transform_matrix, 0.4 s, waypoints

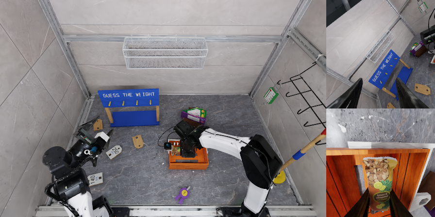R 295 -54 47, 22 11 -97, 97 -2 22, 32. L 239 276 364, 85 -52 8, -30 -60 -75, 67. Camera -121 65 891, 64 -1 -77, -1 -100 1
right matrix: -0.007 0.975 0.224 0.295 0.994 -0.018 0.109 -0.054 0.110 0.223 -0.969 0.047; gripper: 0.032
left matrix: -0.436 -0.298 0.849 0.239 -0.610 -0.597 -0.522 0.276 0.662 -0.745 0.079 0.364; gripper: 0.067

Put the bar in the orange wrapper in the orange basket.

right matrix: 0.002 0.979 0.203 0.294 0.995 -0.021 0.094 -0.053 0.096 0.202 -0.975 0.028; gripper: 0.048
left matrix: -0.254 -0.296 0.921 0.281 -0.680 -0.622 -0.388 0.316 0.687 -0.725 -0.044 0.355
